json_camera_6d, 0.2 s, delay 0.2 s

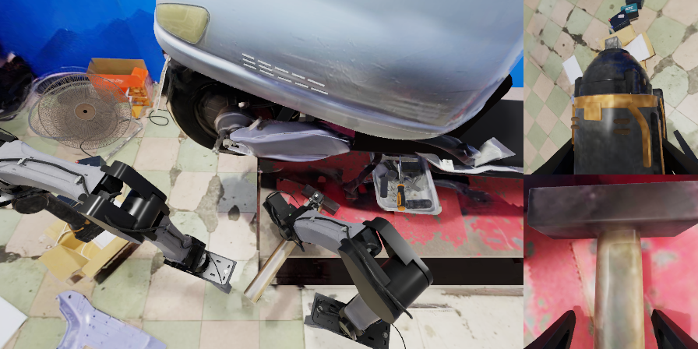R 140 153 830, 36 4 93, 77 55 -32, 74. L -573 42 614, -50 29 81, 75 -32 58, 65. Camera 812, 0 -51 -86
{"right": {"position": [0.140, 0.153, 0.830], "rotation": [0.526, -0.835, -0.162, 0.773, 0.549, -0.319], "gripper": 0.074}, "left": {"position": [-0.573, 0.042, 0.614], "rotation": [-0.428, -0.902, 0.056, 0.750, -0.320, 0.579], "gripper": 0.065}}

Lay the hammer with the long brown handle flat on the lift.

{"right": {"position": [0.142, 0.155, 0.829], "rotation": [0.523, -0.839, -0.152, 0.772, 0.542, -0.332], "gripper": 0.075}, "left": {"position": [-0.579, 0.038, 0.611], "rotation": [-0.414, -0.910, 0.035, 0.739, -0.313, 0.597], "gripper": 0.024}}
